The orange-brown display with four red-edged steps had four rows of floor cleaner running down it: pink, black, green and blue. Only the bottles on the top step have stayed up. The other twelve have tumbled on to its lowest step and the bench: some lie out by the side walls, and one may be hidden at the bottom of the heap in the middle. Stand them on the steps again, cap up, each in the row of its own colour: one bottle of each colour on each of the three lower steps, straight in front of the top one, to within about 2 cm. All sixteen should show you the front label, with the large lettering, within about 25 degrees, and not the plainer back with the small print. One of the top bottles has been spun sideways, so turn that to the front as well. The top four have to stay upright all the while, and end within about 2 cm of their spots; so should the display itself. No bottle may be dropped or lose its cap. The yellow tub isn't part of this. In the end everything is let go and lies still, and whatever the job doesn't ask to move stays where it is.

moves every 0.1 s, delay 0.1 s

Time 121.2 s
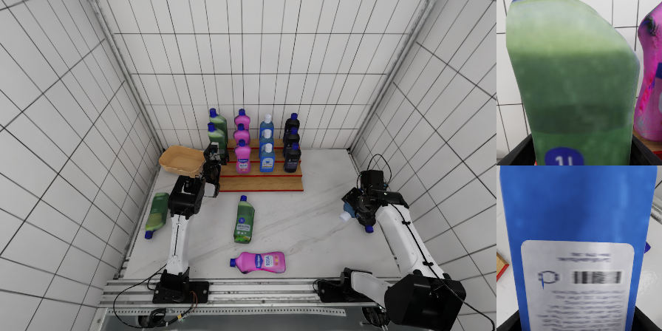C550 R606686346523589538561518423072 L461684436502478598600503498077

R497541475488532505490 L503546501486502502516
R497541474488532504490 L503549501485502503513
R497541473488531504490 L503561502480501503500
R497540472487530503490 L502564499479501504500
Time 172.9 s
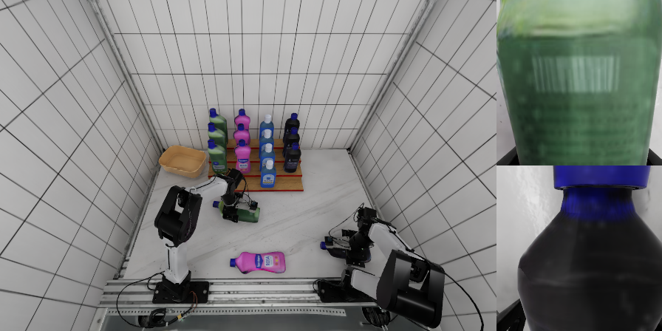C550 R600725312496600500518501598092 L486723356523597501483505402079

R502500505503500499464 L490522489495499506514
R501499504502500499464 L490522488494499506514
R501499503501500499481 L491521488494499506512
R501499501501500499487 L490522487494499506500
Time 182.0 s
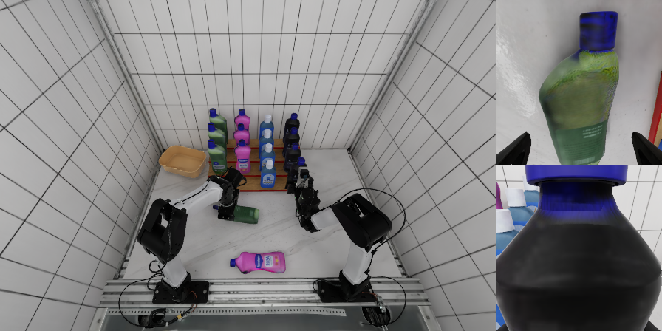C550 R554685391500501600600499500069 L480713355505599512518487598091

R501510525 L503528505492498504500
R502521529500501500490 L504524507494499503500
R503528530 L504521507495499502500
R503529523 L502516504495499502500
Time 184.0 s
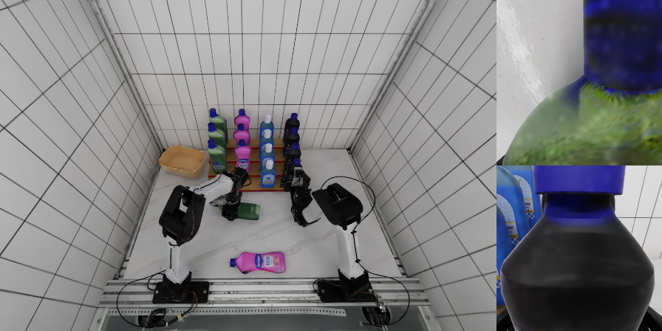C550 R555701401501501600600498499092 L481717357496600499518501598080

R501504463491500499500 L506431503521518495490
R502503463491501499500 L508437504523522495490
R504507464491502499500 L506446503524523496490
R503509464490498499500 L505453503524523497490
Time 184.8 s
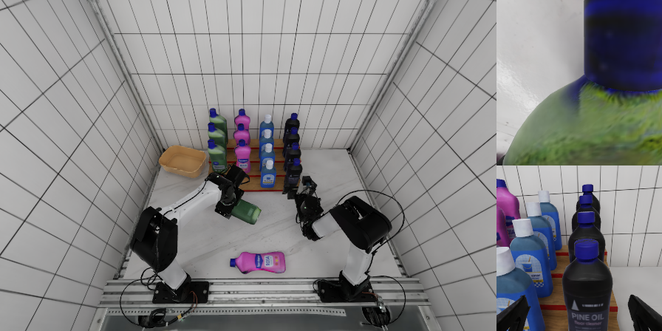C550 R551680381490492599599505511092 L482698354505596526553476581080

R475524473486471492500 L511446511531523495490
R473527474486470491500 L512445511532523494490
R473528473486470490500 L513443511532523493490
R472528471486469490500 L514442511533524493490
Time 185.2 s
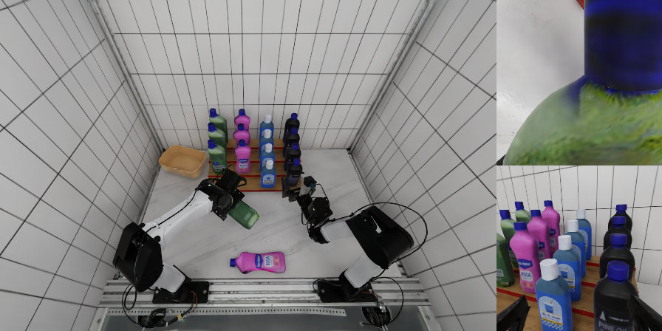C550 R544672375463487592593502537092 L482692352512591540569463562080

R471528470486469490500 L516439510533524492490
R471528470485469490500 L518438509533525491490
R470527471485468490500 L519436508534525490490
R470524472485468490500 L519435508534525489490
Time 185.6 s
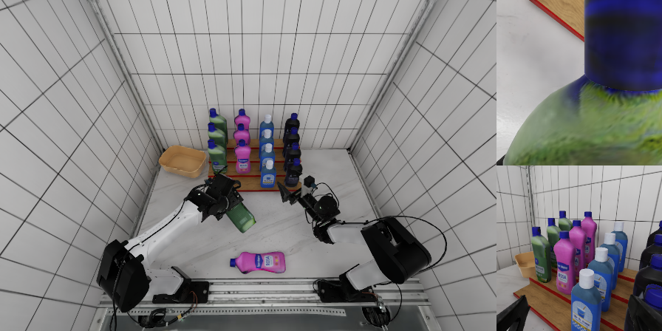C550 R536666367438486577578497562092 L482686351523583550580455539080

R470520474486469490500 L519434507535525489490
R470519473485469490500 L520432507535525488490
R472519472485469490500 L519430507537524488490
R474520472484469489500 L519428506538524488490
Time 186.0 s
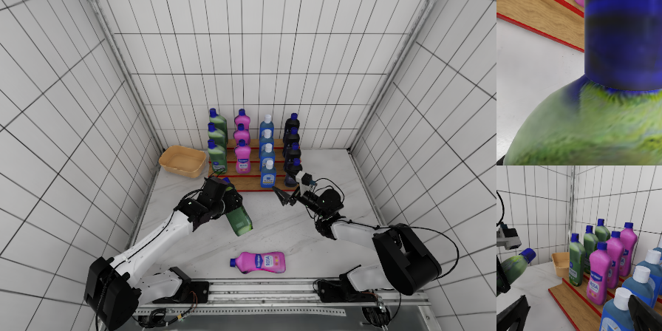C550 R528659361420486558560492580092 L484682348535576555585449516080

R476520472484469489500 L519426504538525488490
R477519472484470489500 L519425502539525487490
R478517472484470489500 L519423501540525487490
R479516472484470488500 L519423499541525487490
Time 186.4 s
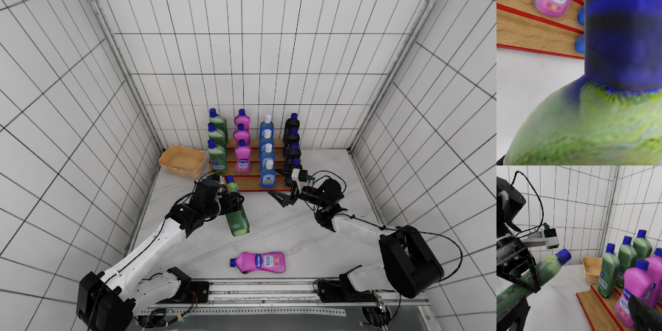C550 R520651353405489529530487595092 L487675347551564557583446487080

R485524480483478489500 L517428501536519488490
R485526480482478489500 L517426499537519488490
R483528480480477488500 L516425497538521487490
R480522479481475488500 L515423494541523487490
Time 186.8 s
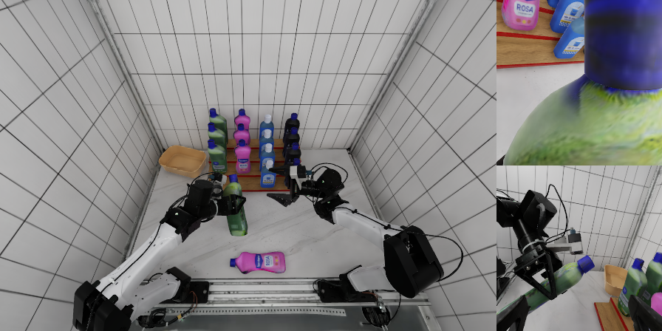C550 R515645346401492507508484598092 L489671345562555556578447466080

R486524485482481489500 L513426495537518487490
R489527487481484489500 L515425492538519487490
R490530489481486488500 L515423489540521487490
R491530493481489489500 L512428491536518488490
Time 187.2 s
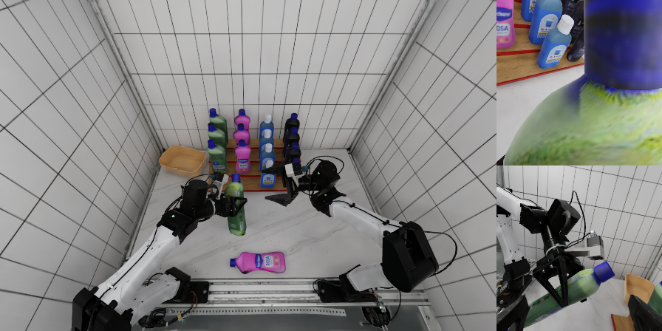C550 R512641342401495489490483598092 L491666344572545553570450449080

R492528494482490489500 L511426489538519488490
R492528494482490489500 L511425486540521488490
R493529497482492490500 L510428487537518488490
R492527496482492490500 L510428485539519488490
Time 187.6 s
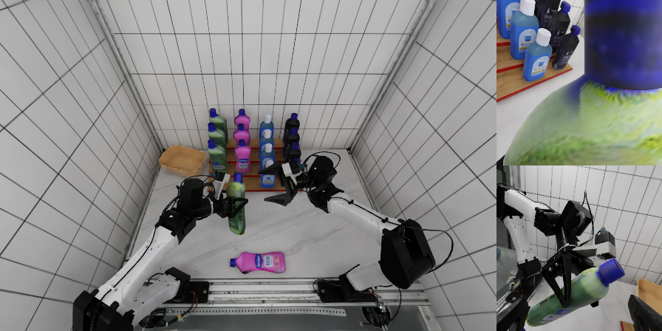C550 R510639339402496480481482597092 L493661343580536549560455434080

R492526495481491489500 L510428481541521489490
R491523494482490489500 L509428480541521489490
R491522494482489489500 L508429480541521489490
R493527496482492489500 L507432479540520489490
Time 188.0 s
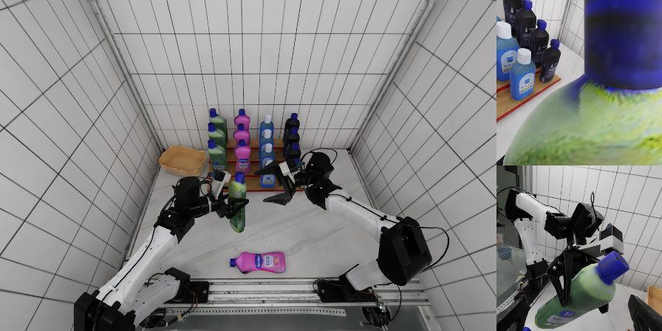C550 R508637337404497472473481594092 L495655340587526541548464420080

R495530500481495489500 L506435480538519490490
R497532501481497489500 L505440482534516491490
R497530503482498490500 L504442482533514491490
R497530503482499490500 L503442482533513491490
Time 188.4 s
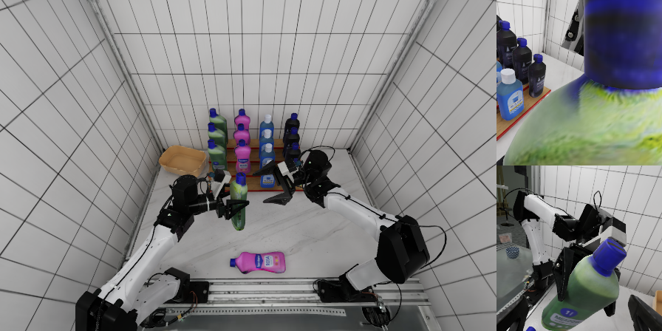C550 R508637336405498469470482594092 L497652338592519534538471412080

R497530504482499490500 L502440483533513491490
R497528503483499491500 L502441483533513491490
R498524501485500492500 L502442483533513491490
R499518500487500493500 L501443484531510491490
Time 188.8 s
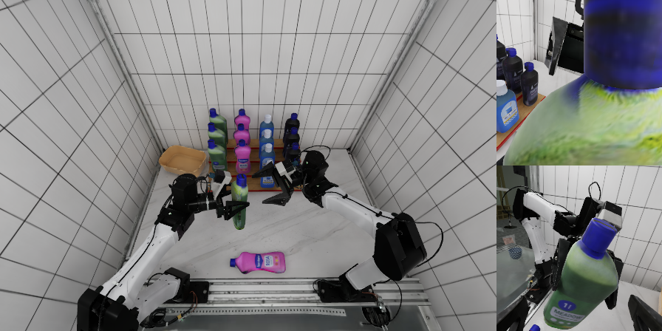C550 R507642337405499468468491594092 L498650337595514527530478407080

R500510499491500495500 L500444485529508492490
R500506500494500497500 L499446486527506492490
R500503500497500498500 L498447487526505492490
L498448487525505492490
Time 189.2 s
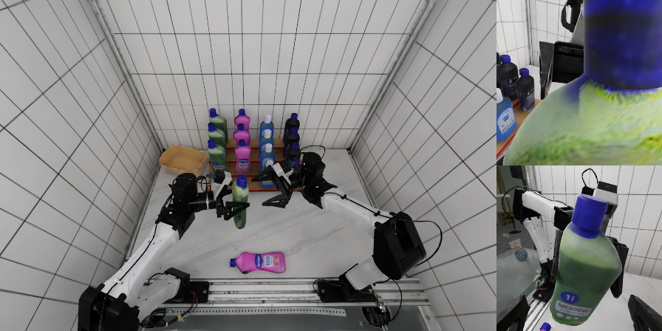C550 R507644337405500468468499595092 L498648336596512525527481406080

L498448487525505493490
L498452488524504493490
R500497500 L498460490520503494490
R500497500 L499475494515501496490
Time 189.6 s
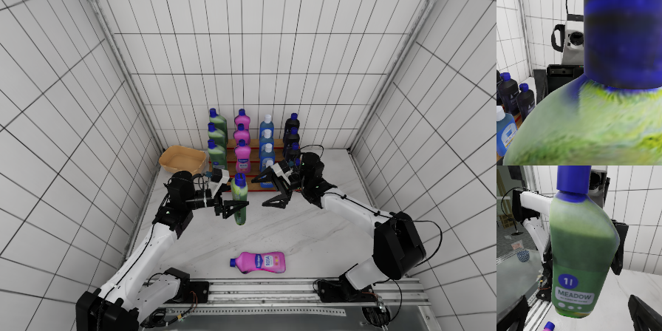C550 R507645337405501468468502595092 L498638333598504521522494403080

R500497500 L500489500508500498490
R500497500 L500497505503498499490
R500497500 L500500506
R500497500 L500502505
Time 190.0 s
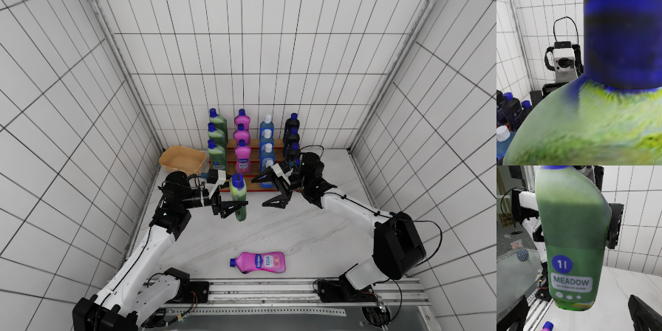C550 R507645337405501468468500595092 L498634332598500520520501402080

R500497500 L500503505
R500497500 L500504505
R500497500 L500504504
R500498500 L500504503
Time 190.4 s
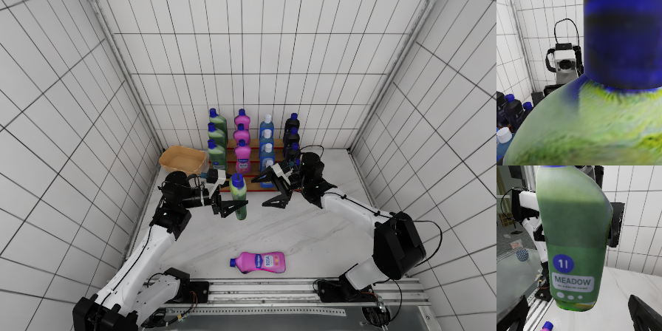C550 R507645337405501468468500595092 L498634332598499521521501402080

L500503501
L500503500
L500502500
L500502500
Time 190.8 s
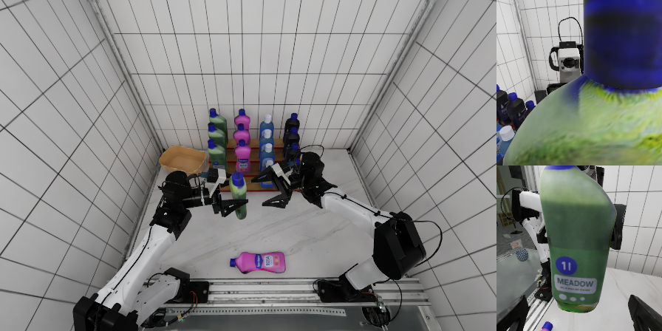C550 R507644337405501468468500595092 L498634333598500522522501402080

R493498497499499500500 L500502500
R486498495499498499500 L500502500
R476498492498497498500 L500502499
R470501493496498497500 L500502499
R467508494495500496500 L500502499
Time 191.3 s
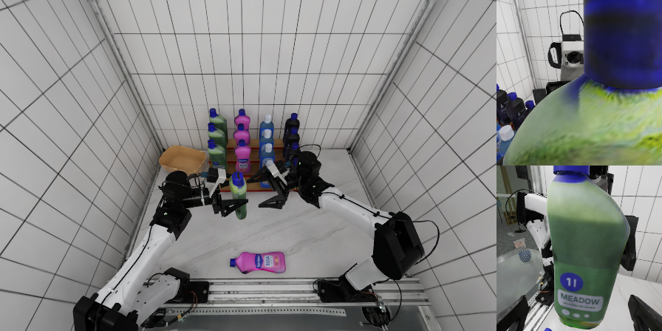C550 R501641333407501463463497593092 L498634333598500522522500402080

R467512495495502496500 L500502499
R470511497496503497500 L500502499
R473509498496503497500
R479507498497502498500
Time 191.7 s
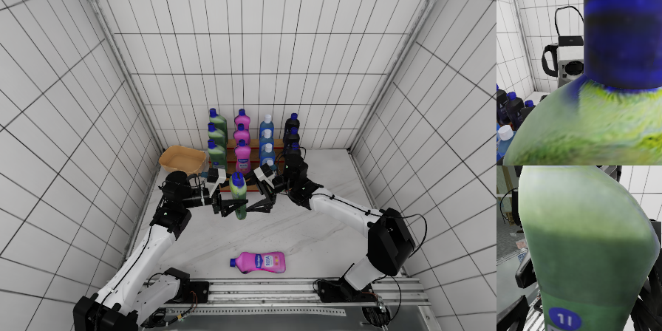C550 R492642330407502463463499593092 L498635333598500522522500402080

R485505500497502498500
R491505503498502498500
R495505505498502499500
R496505505498502499471
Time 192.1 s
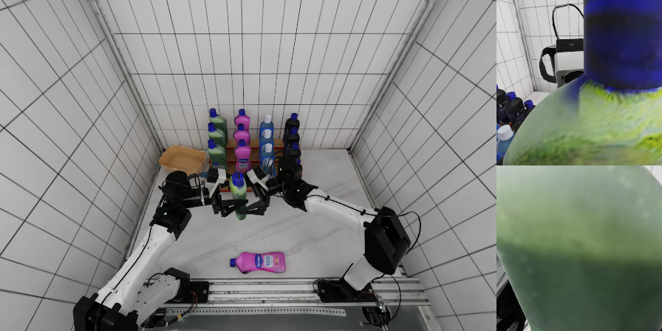C550 R488643329407502463463500593092 L498635333598500522522500402080

R497505504498502499471
R498505502498501499484
R498505501498500499486
R498504501498500499486
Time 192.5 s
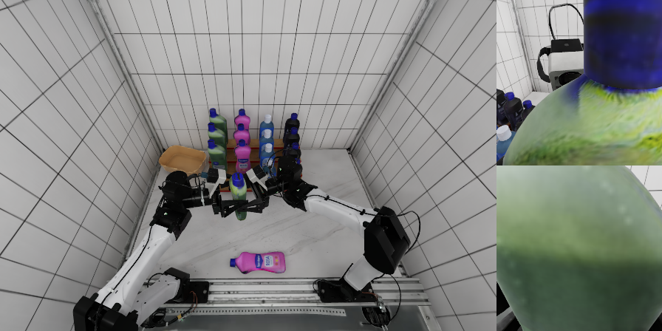C550 R488643330407502464464501593078 L498635333598500521521500402080

R499504501498500499486
R500499500500500500490 L501505501499500501490
R500493500502500502490 L501509502497500501490
R501488499504500504490 L501514502494500502514
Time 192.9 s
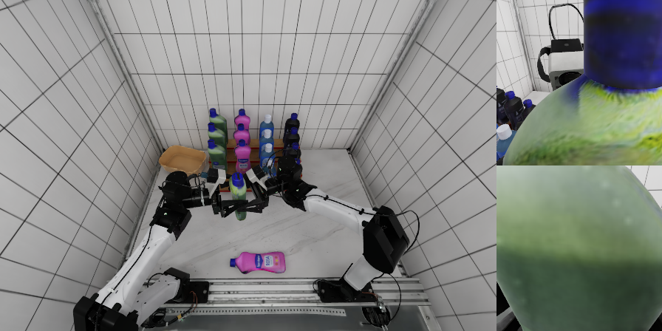C550 R487643330407502464464501593078 L498635333598500521521499402080

R502482498506500505490 L501519503491500503513
R502480498506500506490 L502519503491500503511
R504476497508500507490 L502521502490501503500
R504474497509500508490 L498519501491501503500
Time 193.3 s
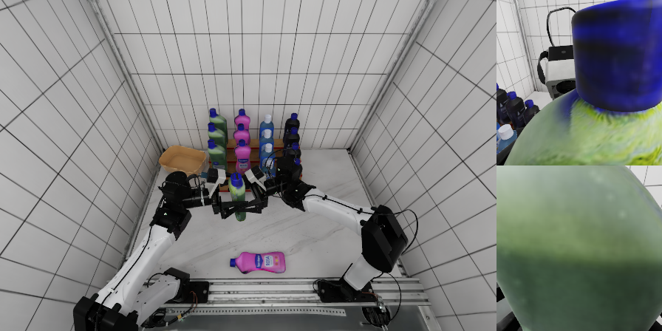C550 R487645330407502464464504593078 L497635333598500522522500402091

R504474497509500508490 L494518500491501503500
R507474498509500508490 L486515498493501502500
R510474499509500508490 L480513495494502501500
R515475501510500508490 L476512491494503501500
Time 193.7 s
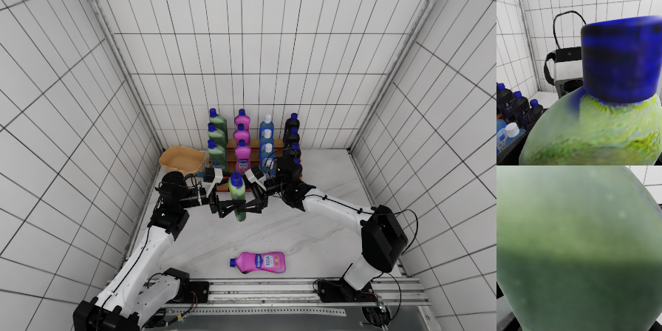C550 R487645330407502464464504593078 L493633334597499525526502403091

R520475503510500508490 L474511488495505501500
R526475504510500508490 L474510487495505501500
R530475504511499508490 L474511487494506501500
R529476507511505507490 L477515482495502501500
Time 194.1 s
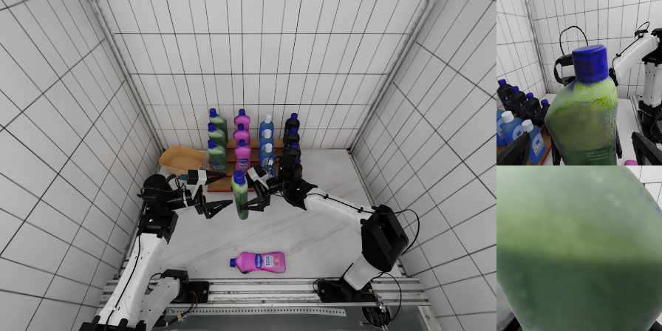C550 R491647334406503466466506594078 L483630332596496528528508404091

R527476510512510507490 L478519479495498501500
R519478514512516507490 L483522475495496501500
R510480519512521506490 L487523477494494500500
R501483523512525506490 L491525484491495499500
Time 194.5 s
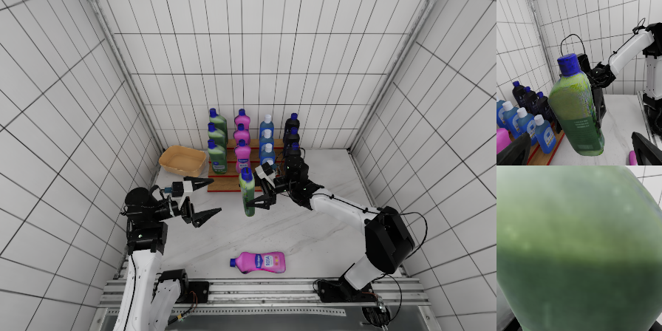C550 R495650339403505477478509597078 L476630323594495535535519408091

R497483527513527506490 L493526491489495498500
R494481529514529506490 L494525496488496498500
R490476529516528507490 L494523496488495498500
R487474530516528508490 L495523495488495497500
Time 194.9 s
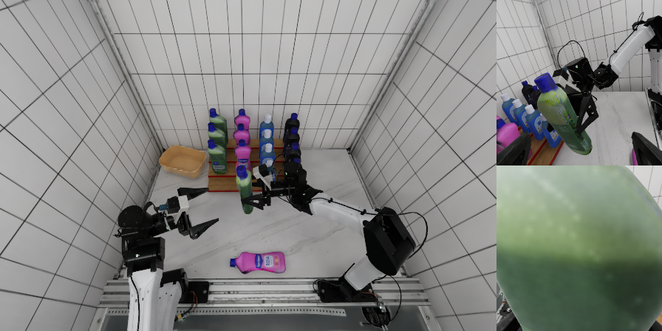C550 R492658346401512500502511599078 L474632319591495540540522411091

R486475533517529508490 L495523495488495497500
R484478536516530508490 L495524496488495497500
R484480537515530508490 L494522498488494496500
R484478538515531509490 L496521501488496496500
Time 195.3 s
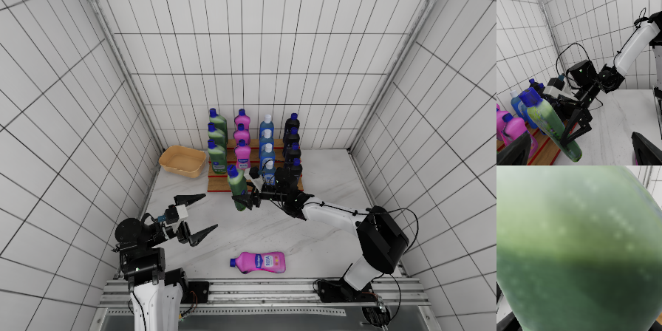C550 R486665353405518526527507596078 L473634316588494546546525415091

R484470539516531510490 L497520504487499496500
R483461540517531512490 L497517507486500495500
R482451542518531515490 L497517507486500495500
R488436535519523518490 L497516507486500496500
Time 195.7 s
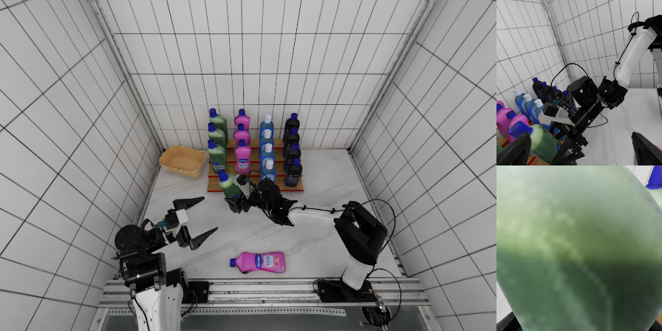C550 R480680360418529549551502586078 L473635314587494548548526416091

R495426526519516520490 L498515507487500496500
R501420519518510520490 L498513506489501496500
R500418515518506521490 L499510504492501497500
R498420511517503520490 L499507503494501498500
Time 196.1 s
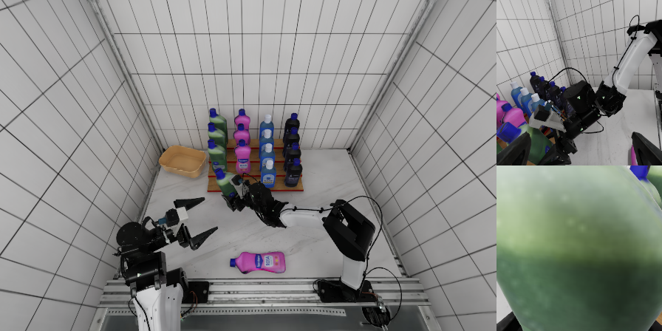C550 R478683365427529561563497577078 L472639316587496549549517415091

R497421509516502520490 L500502501497500499500
R497425508516501519490
R492442513514509517490
R487462519512516513490 L501498498
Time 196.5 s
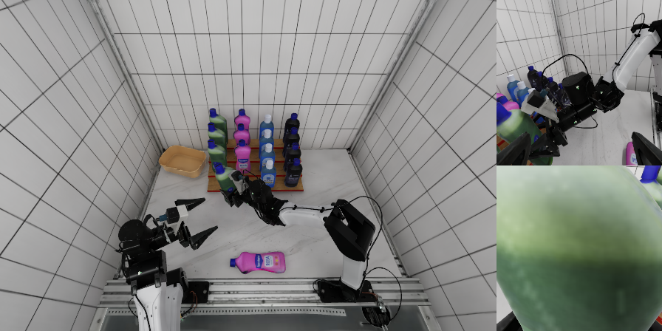C550 R477675368426521564565497576078 L472640317587497549549512414091

R482482524509523510490 L501498498
R478506525506525507490 L501497498
R481529526502527504490 L501498498
R486539527500529502490 L501498498
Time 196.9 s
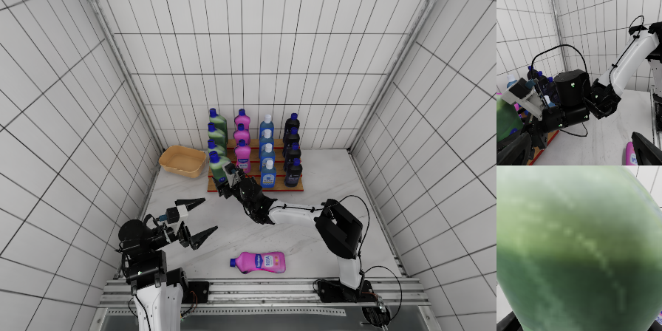C550 R468667375440506580580496560078 L472640317587497549549512414091

R491534527500529503490 L500498499
R494524524502527504490 L500498499
R500512516502519505490 L500498499
R501511511502516504490 L501498499
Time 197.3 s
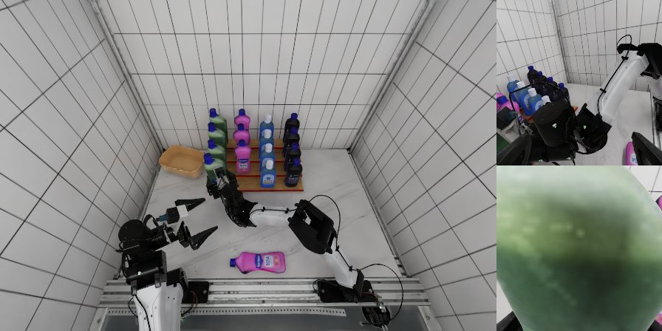C550 R464675381460506591591496541078 L472640316587497549549513414091

R500513509501514503490 L500498499
R496517509502513503490
R494523507501511502490
R496524503500508500490
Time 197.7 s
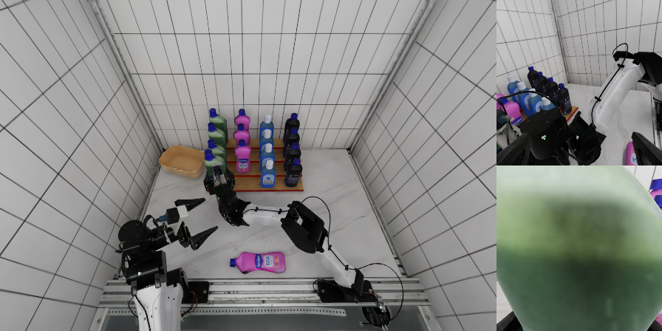C550 R464675385474501597597499526078 L472640316587496549549513414091

R496524503500507499490
R496520503500507499490
R495519504500506500490
R495521503500506499490
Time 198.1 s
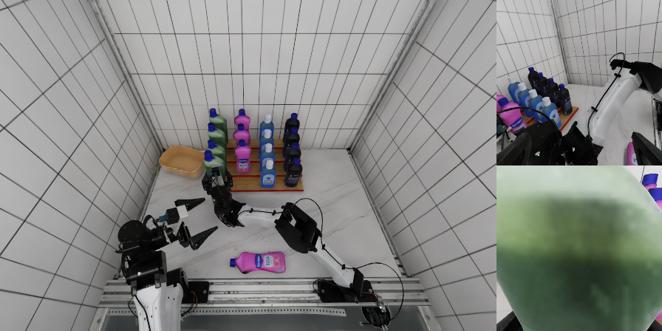C550 R463676387480500598598500520078 L472639316587496549549514414091

R494525503499506498490
R494527502499505497490
R495526501499503496490
R496525499498501495490
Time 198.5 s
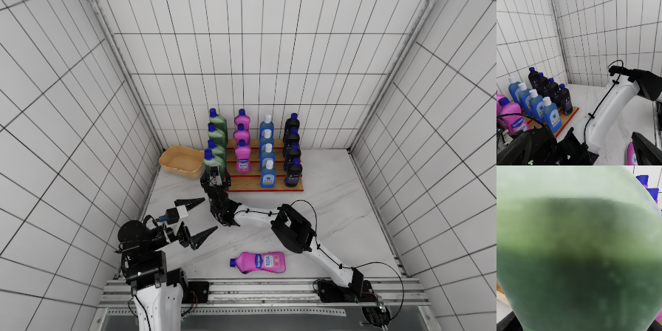C550 R462677388487498599599503513078 L472639316587496550550514414091

R496522498498500495490
R496520498498500495490
R495521498498499495490
R495522498498499495490
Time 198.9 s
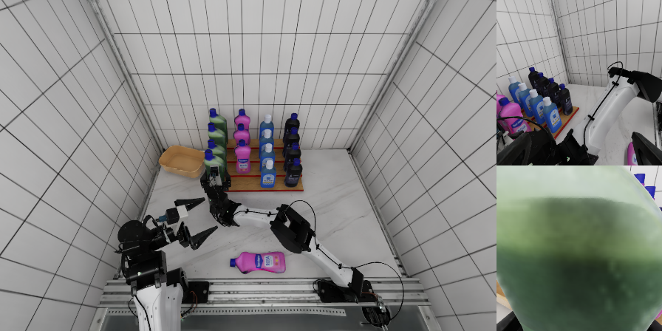C550 R462677388489498599599503511078 L472639316587496550550514414091

R495522498498499495490
R496517498499499495490
R498509499499499497490
hold
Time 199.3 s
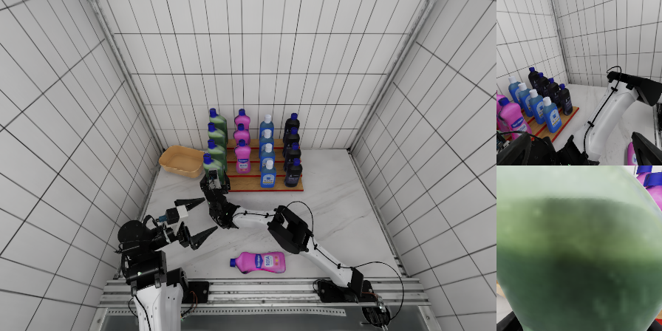C550 R461684388488501599599498512078 L472639316587496550550514414091

R501495501
R501495501
R501496504
R501496507
R501496514500499500490
R500496520500497500490
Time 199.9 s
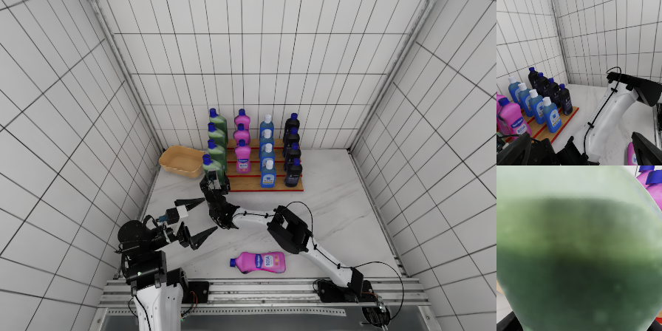C550 R461684388488501599599498512078 L472639316587496550550514414091

R501503527500497499490
R503514533499497498490
R503530533498497497490
R501541530498496496490
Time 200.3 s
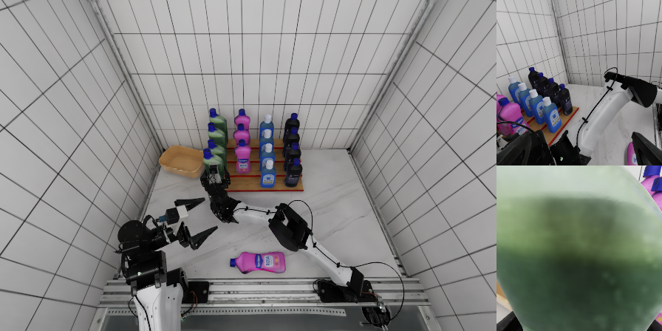C550 R461683396485500599599499515078 L472639316587496550550514414091

R498546521498496496490
R496544514498496498490
R497531508
R497517504501498502490
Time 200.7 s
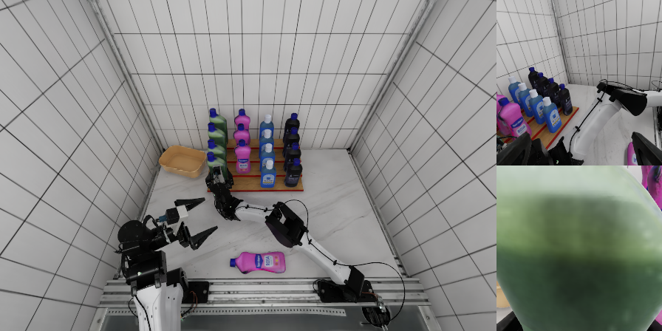C550 R462699402483506598598493517078 L472639316587496550550514414091

R498510503501499502490
R500518502499499499490
R501526502498500497490
R503534501496500494490
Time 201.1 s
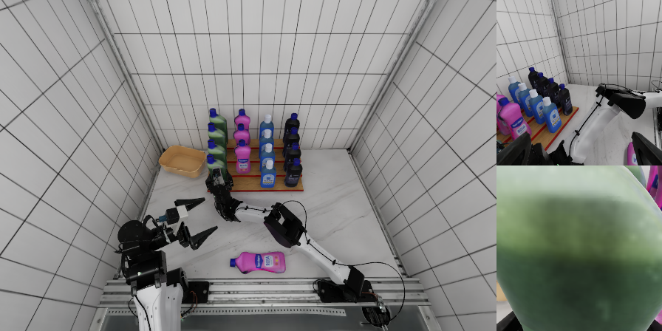C550 R462700402482505598598494518078 L472639316587496550550514414091

R503539501495500493515
R504544500494500491515
R504546500493500491512
R505554499492500488500
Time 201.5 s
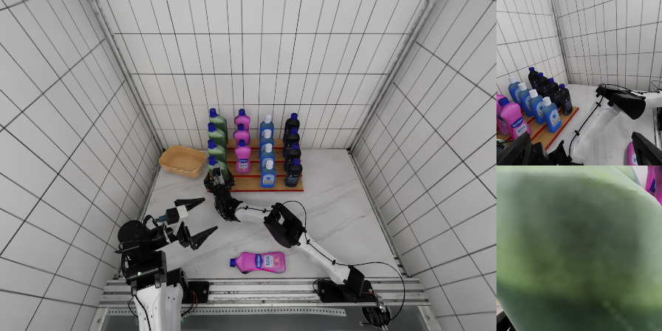C550 R461698402482503598598496518092 L472639316587496550550514414091

R505552495492500488500
R506548492493500489500
R507540483494500491500
R507531476495499492500
